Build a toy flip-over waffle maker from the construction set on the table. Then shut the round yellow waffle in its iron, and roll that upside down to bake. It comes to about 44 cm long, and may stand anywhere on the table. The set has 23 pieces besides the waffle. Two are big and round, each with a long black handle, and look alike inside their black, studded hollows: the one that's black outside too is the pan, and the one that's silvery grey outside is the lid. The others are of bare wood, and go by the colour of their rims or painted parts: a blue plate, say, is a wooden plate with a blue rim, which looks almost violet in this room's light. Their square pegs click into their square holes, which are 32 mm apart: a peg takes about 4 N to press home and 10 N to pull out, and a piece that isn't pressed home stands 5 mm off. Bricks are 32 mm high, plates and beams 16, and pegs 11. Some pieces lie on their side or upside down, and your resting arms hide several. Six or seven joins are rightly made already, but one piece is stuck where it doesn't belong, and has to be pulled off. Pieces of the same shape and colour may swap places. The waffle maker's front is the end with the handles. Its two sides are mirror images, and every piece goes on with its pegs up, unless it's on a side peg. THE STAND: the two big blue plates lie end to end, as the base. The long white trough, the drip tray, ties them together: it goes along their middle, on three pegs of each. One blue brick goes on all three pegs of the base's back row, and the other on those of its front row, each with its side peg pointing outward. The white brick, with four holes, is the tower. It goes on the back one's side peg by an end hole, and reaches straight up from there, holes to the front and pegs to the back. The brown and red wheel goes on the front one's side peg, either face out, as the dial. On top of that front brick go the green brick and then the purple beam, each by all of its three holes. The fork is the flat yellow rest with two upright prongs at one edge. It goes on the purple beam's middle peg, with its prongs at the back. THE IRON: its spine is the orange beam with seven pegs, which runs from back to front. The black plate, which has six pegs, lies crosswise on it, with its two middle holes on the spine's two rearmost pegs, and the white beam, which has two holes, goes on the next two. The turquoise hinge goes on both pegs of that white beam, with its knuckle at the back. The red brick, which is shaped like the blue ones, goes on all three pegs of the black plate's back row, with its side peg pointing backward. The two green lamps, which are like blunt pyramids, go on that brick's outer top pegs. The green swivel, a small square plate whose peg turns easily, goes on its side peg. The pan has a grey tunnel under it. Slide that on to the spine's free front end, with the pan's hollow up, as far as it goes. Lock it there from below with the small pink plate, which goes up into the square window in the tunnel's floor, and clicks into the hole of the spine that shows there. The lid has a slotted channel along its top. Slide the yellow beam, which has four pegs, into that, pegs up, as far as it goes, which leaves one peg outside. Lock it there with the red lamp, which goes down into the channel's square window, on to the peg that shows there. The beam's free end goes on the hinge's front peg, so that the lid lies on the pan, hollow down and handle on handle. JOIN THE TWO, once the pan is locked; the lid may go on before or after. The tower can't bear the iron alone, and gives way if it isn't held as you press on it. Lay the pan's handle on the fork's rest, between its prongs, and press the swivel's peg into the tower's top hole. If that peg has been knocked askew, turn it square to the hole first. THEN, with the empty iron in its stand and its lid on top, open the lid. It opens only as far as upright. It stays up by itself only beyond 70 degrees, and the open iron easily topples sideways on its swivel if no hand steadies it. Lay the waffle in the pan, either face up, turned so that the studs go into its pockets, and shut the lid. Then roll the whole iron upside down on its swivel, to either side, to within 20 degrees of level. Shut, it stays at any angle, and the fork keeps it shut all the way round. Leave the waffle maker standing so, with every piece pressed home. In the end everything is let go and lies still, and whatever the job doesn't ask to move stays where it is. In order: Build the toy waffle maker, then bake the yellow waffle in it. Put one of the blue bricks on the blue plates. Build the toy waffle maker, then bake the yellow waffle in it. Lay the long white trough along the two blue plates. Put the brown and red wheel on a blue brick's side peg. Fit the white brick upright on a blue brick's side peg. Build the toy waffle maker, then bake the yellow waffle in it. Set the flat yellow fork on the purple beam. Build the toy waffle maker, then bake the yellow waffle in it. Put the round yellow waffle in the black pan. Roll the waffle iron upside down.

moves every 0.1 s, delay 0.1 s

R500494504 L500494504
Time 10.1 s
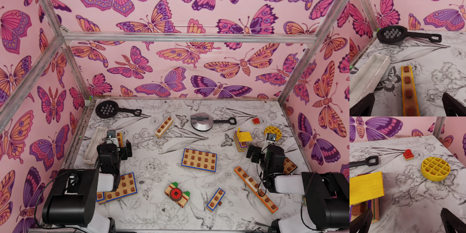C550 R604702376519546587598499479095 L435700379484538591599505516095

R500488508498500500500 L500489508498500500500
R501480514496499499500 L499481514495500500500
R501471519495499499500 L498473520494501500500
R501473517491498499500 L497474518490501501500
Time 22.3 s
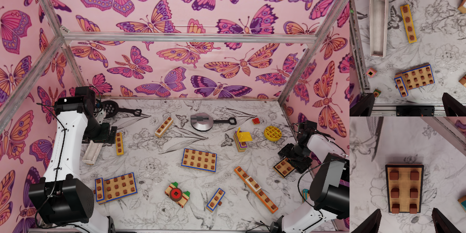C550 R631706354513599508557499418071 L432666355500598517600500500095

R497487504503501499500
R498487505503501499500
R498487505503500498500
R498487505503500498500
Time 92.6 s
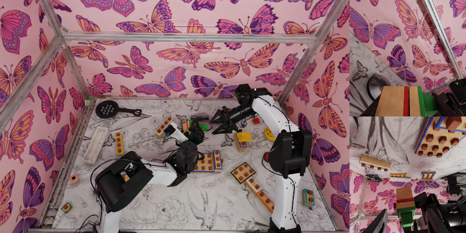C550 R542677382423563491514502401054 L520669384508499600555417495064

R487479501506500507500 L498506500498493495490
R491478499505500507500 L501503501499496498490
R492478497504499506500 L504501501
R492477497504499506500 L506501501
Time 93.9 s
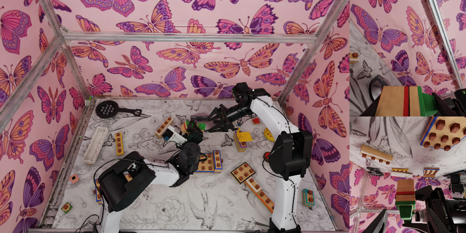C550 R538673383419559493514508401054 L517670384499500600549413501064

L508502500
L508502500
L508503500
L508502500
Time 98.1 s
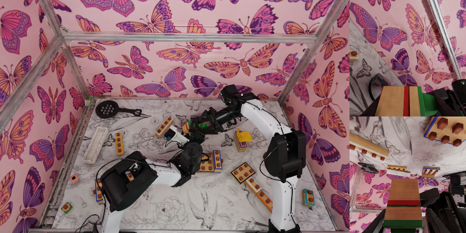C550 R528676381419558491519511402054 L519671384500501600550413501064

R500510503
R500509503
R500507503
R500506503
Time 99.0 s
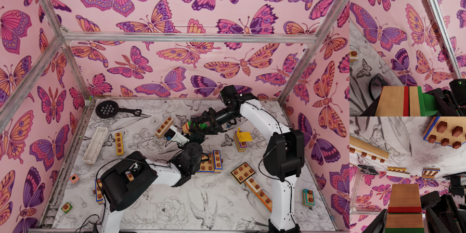C550 R528677381419558490519510402054 L519671384500501600550413501064

R500504501
R500504501
R500504501
R500503501
R500503501
R500503501
R499503501
R499503501
R499503501
R500502501
hold
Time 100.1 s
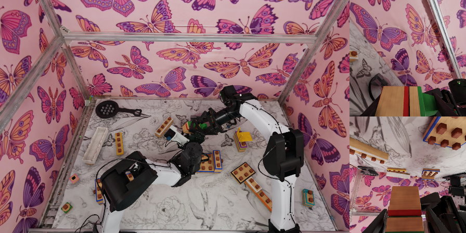C550 R528678381420559490519509402054 L519671384500501600550413501064

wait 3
R500501501500500500463
R500501500500500500463
R500500500500500500481
R500500499500500500485
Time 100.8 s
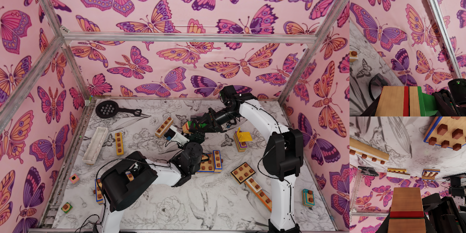C550 R528678382420559490519510402032 L519671384499501600550413501064

R500500499500500500485
R500500499500500500485
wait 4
L500500500500501500516
L500501500500501500516
L500500499500501500513
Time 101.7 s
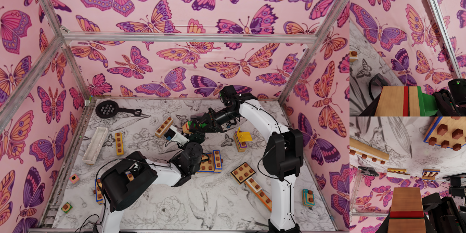C550 R528678382420559490519510402032 L519671384499501600550413501072

hold
hold
R499498500
R499498500 L500501491
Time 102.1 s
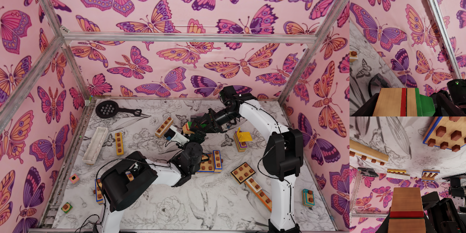C550 R528679381420560490519509402032 L519670384499500600550413501078

R499498500 L500501482
R499498500 L499502474
R499498500 L498499469
R500498500 L493485466
R500498500 L489475464501497498500
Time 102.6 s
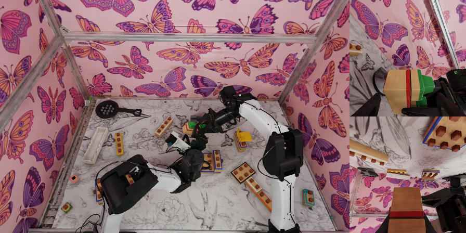C550 R528679381420560490519509402032 L521673377503502600551414500078

R505491500502500499490 L479457459501497498500
R511484500503500498490 L470446455500497500500
R532483498508498491490 L460445456498497505500
R553482496513497485490 L456451460497497509500
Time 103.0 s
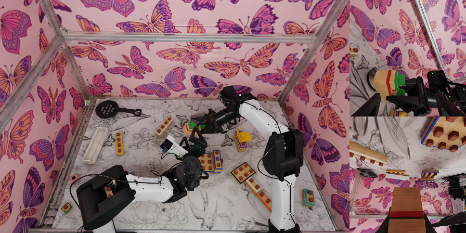C550 R529679381421561489520508402032 L517656364503498600545411497078

R573487490516494480490 L462471478493499522500
R583489483517492476490 L470489493490501533500
R584496472514487474490 L482505513487504544500
R582505464511484473490 L490508527485508549500
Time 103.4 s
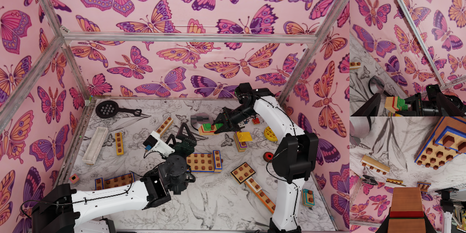C550 R549676379434575496525517405032 L505641357502500600554416499078

R579512457506481473490 L494514535482512550500
R577515452503479474490 L497520537479515550500
R565525451498480479490 L497533532475518548500
R554535450494482483490 L495544527472521547500
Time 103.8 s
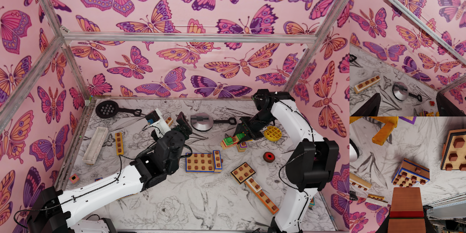C550 R571680367454588491543513410032 L500640369505515599584446504078

R534543459492487488490 L489552512469523544500
R519545471494491493490 L484552501467524540500
R510535488499494496490 L481552485465525536500
R508526499503497498490 L478552474463526532500
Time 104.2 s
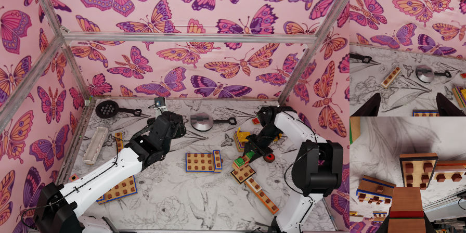C550 R580695353465590475553498415032 L496651376510544589599483497078

R506513505505498498490 L475551459461526528500
R506507504503499498490 L472548449459525525500
R505502502 L471542436458525521500
R506500500 L469537428457524517500
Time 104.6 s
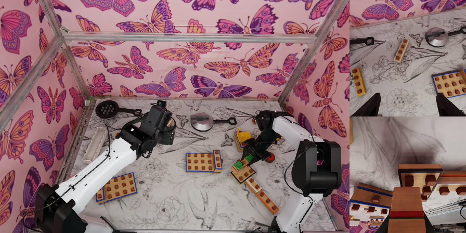C550 R580700353465591478555500416032 L488663367513574566597504476078

R505500498 L471529426461521513500
R505499498 L474521428464518510500
R505499498 L480512439472514507500
R505499498 L483504450478510504500
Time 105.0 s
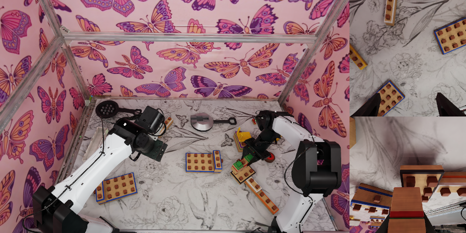C550 R580700354465591478555501416032 L480671349511594533590505457078

R505499498 L488500466486506502500
R505499498 L491497478492503501500
R505499498 L494496486496502501500
R503499497 L494495491
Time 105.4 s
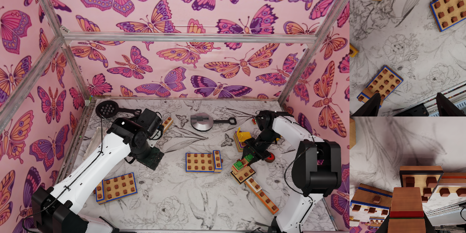C550 R581700354466591478555501416032 L477673341510598519587501450078

R502499497 L495494493
R502499498 L495494493
R502499497 L495495494
R502498498 L495495494
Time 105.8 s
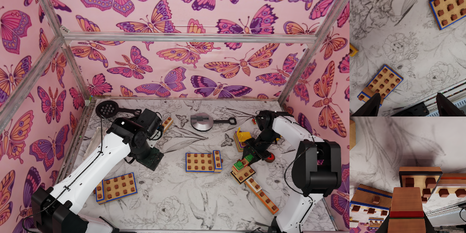C550 R581700354467592478555500417032 L477672340510598518586501450078

R501499498 L495495494
R501498498 L495495494
R501498497 L495495494
R501498498 L496495494
R501499498 L496496495
R501498498 L497497496
R501498498 L498499497
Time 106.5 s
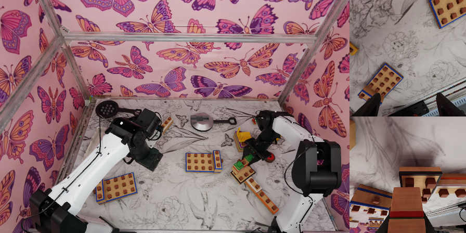C550 R581700354467592478555500417032 L476672339510598518586501450078

R501499498 L498499498
R501498498 L498499498
R501498498 L498499498
R501498498 L498499498
R501499498 L498499498
R501499498 L499499498
R501499498
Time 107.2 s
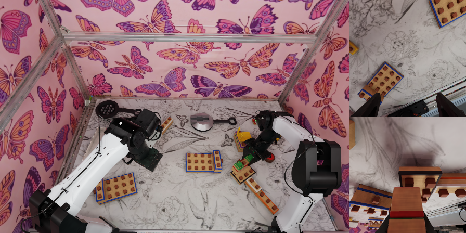C550 R581700353467592478555500417032 L476671339510598518586501450078

R501499498
R501499498
R501499498
R501501498498500501490
R502504497496499503490
R502506498496499504490
R501506498496499504490
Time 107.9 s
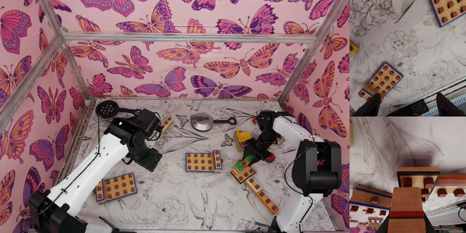C550 R582700353466591477556499417032 L476671339509598518586501450078

R498503500498499503490
R497500500499500503490
R496500500
R496500501
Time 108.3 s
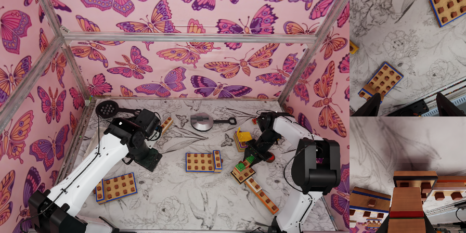C550 R583701353466591475556498417032 L476671339509598518586501450078

R496500500
R496500500
R496500500
R496500500
R496500500
R497500500
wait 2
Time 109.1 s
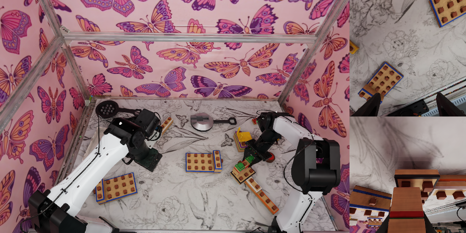C550 R582701353464590475556499417032 L476671339509598518586501450078

hold
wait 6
R500500501
hold
hold
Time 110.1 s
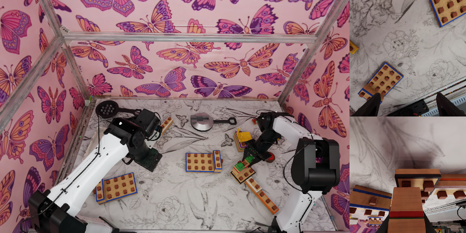C550 R582701353464590474556499417032 L476671339509598518586501450078

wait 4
R499501500
hold
R500502500
R500503500
R500504500
R500504500
R500505500
R500506500
R499507500
R499508500
R500507499
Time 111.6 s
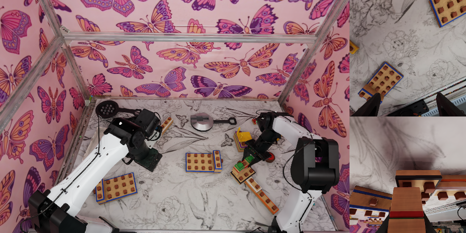C550 R582702353463589474556499417032 L476671339509598518586501450078

R500507499
R500506498
R500506498
R500505498
R500505498
R500506498
R500505498
R500505498
R499505498
R500505498
R500505498
R500505498
R499505498
R500505498
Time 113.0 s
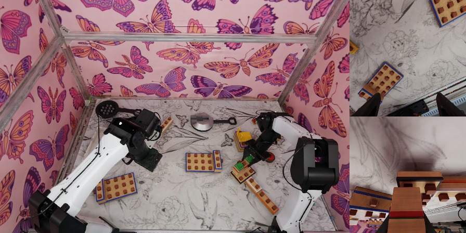C550 R582702353463590475556499417032 L476671339509598518586501450078

R500505498
R500505499
R500504499
R500504500
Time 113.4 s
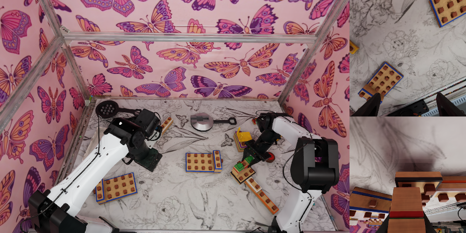C550 R582703353463589474556499417032 L476671339509598518586501450078

R500504500
R500504500
R500504500
R500504500
R500503500
hold
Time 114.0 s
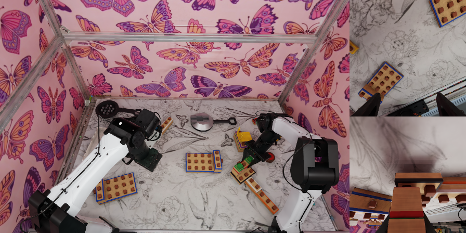C550 R582703353463589474556499417032 L476671339509598518586501450078

hold
R506512503501499496490
R511524506502498493490
R514527507502498491490
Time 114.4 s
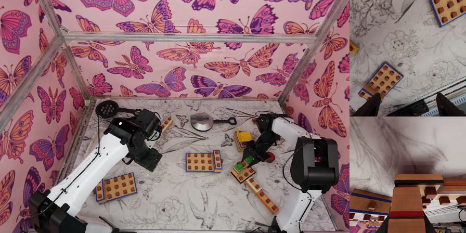C550 R582704353463590475556499417032 L476671339509598518586501450078

R515529508502497490490
R519532509502497488490
R521536510503496486490
R524540512503496485490
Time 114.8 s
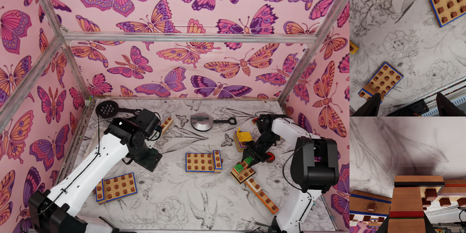C550 R582705353463589475556499417032 L476671339509598518586501450078

R527544513504495483490
R526541512503496483490
R525541512503496484490
R525541512503496484490
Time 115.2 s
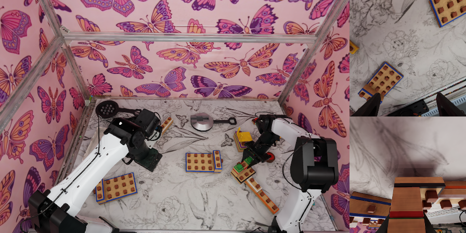C550 R582705353464590475556499417032 L476671339509598518586501450078

R525541512503495484490
R515525507502497490490
R505510502500499496490
R500500498499500500490
R494490495498501504490
R494491496499500504490
R495491496499500503490
R497494497499500501490
R499497498
R499497498
R499497498
R499497498
R499497498
R498497498
R498497498
R498497498
R499497498
R499497498
R499497498
R499497498
R499498498
R500498499
R500498500
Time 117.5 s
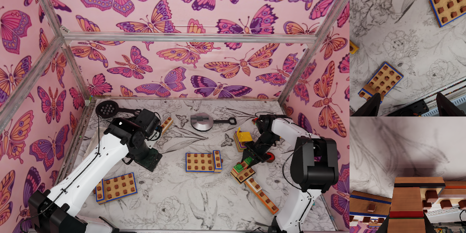C550 R581705353463589474555499417032 L476671339509598518586501450078

hold
hold
hold
hold
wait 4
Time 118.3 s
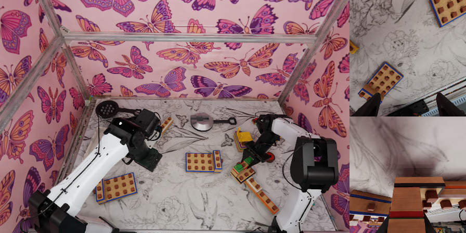C550 R581705353463589474555499417032 L476671339509598518586501450078

hold
hold
R500500500500500499518
R500500500500500499518
R500500500500500499514
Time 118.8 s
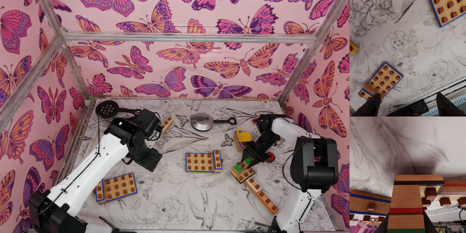C550 R581704353463589474556499417041 L476671339509598518586501450078

R501502501
R501502502
R501502503
R503496505 L485506507500499503500
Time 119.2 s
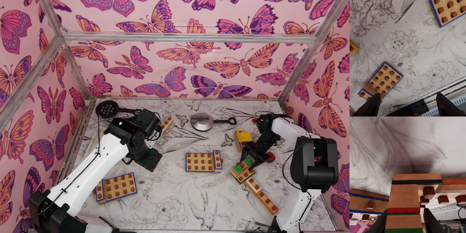C550 R581704352462589473556498417048 L476671339509598518586501450078

R506490507 L471512513500499506500
R509483508 L448522518498499511479
R511481507 L433531519496501516479
R513478503503497500500 L423536513493503518488
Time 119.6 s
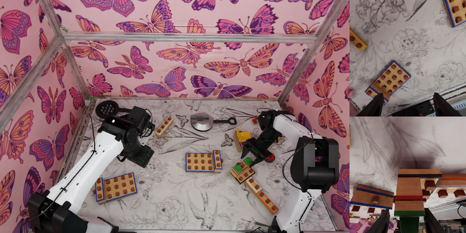C550 R582699354462589474555500417048 L466674343505598518589504454064

R513477500505494501500 L421536508491506518500
R513480492513485503509 L420535498489507517500
R512480486522478504509 L421534491487508516500
R510481481529472504505 L423533480485509514500
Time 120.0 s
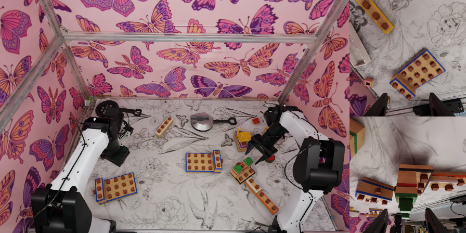C550 R585694355461589475558503419052 L443682346491599511589513456058

R509485482534469504500 L424533473483509512500
R508492487536467502500 L428532463481509509500
R508497490537466501500 L432532456479509507500
R507500492537466498500 L439532447478509503500
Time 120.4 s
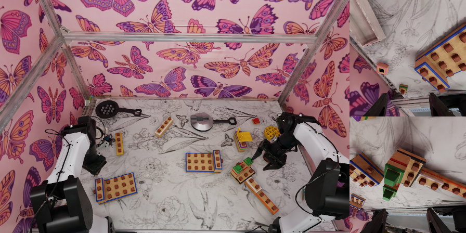C550 R588688344461592490578527444057 L416692337479598495587516453058

R506501493538466497500 L444531441477509501500
R506503494538465494500 L456527442479509498500
R505505495538465492500 L466524447481509497500
R505508496538465490500 L480523463486509497500
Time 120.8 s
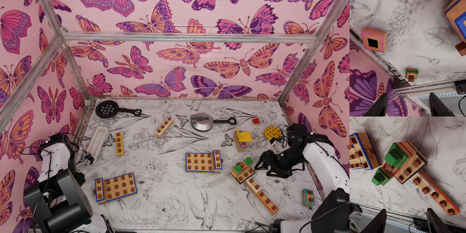C550 R590688337462592507590538481057 L398701320478595477586508450058

R505510497538466488500 L489525476490508498500
R505513499538467486500 L497519487494507498500
R505514501538467485500 L499512491496504498500
R505520504537467483500 L500507493496503499500
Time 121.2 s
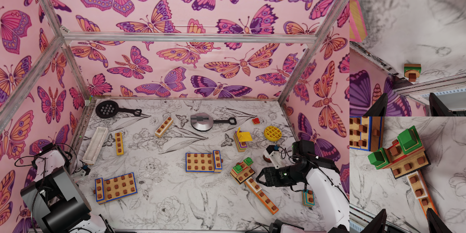C550 R590692330466591523593530520057 L393706314478593471583503445058

R505525506536468481500 L501506492496501499500
R502529513528476485500 L503506492496501498500
R501529520520485489500 L504506491495501498500
R501520526515492493500 L504506491495501497500
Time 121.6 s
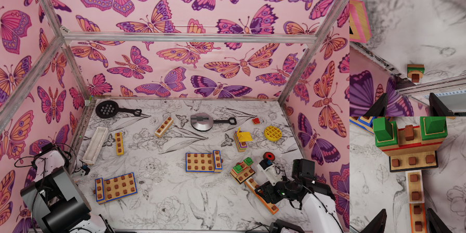C550 R590702326469588537586510549057 L392706314477593473583504444058

R500515526512496495500 L504506491495501497500
R502506523512498496500 L504506491495501497500
R504501519510500496500 L504505491496501498500
R505499515509501497500 L504505491496501498500
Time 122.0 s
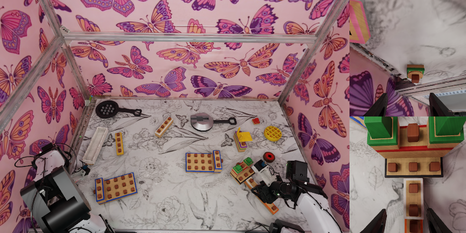C550 R589707330468586539583506555057 L392706314477593472583504444058

R504500512507501497500 L504504491496500498500
R504500510506501497500 L503504492496500498500
R504501509506501497500 L503503492497500498500
R503501509506501497500 L503503492497500498500
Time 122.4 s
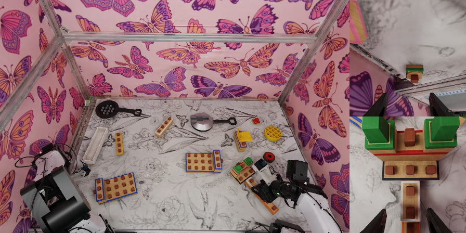C550 R590706331469586541583504555057 L393707314477593472582503443058

R503501509506501498500 L504503493497500499500
R503501509505501498500 L504503493497500499500
R503501508505501498500 L504503493497500499500
R503501509505501498500 L504503493497500499500
R504501509505501498500 L504503493497500499500
R504501509505501498500 L504503493497500498500
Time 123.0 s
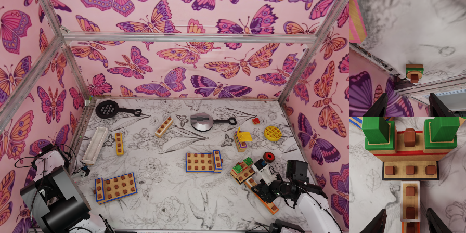C550 R589706331469586541583504555057 L393707313477593471582503444058

R504500509506501497500 L503502495
R504499509506501497500 L502501496
R504500509506501497500 L502501496
R503501509505501498500 L502501497
R504501509506501498500 L502501496
R504500509506501497500 L502501496
R504500509506501497500 L502501496
R503501509506501498500 L502501497
R504501509505501498500 L502501496
R504501509505501498500 L502501497
R503500508506501498500 L502501497
R503500509506501497500 L502501496
R499509512506501497500 L501511492
R495519515505500497500 L500521488
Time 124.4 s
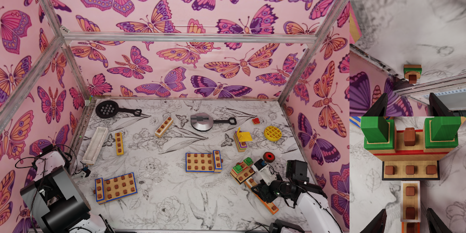C550 R589707331469586541583504555057 L393707312478593470583502444058

R494523519506501497500 L498526487
R497522523507502496500 L494526491
R500515525509503496500 L491520497
R501511524509503497500 L491517499501502502500
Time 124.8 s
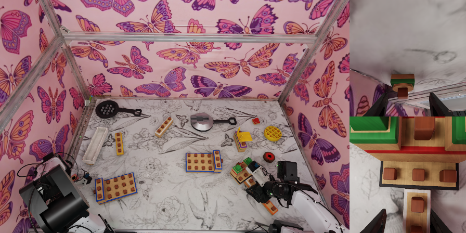C550 R586715332468587537582506558057 L394715307481592467583498444058

R502505522510504497500 L492512501501502502500
R503503520509503497500 L494509501
R503501516508503497500 L496505501
R504501513507503498500 L497503501
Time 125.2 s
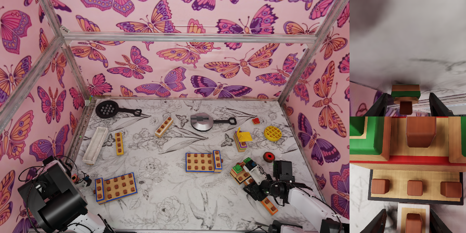C550 R585717335469587539582504557057 L392718307479592468582500443058

R503501509506502498500 L498502500
R503501508506502498500 L499502499
R503501507506502498500 L499502499
R503501507505502498500 L500502499
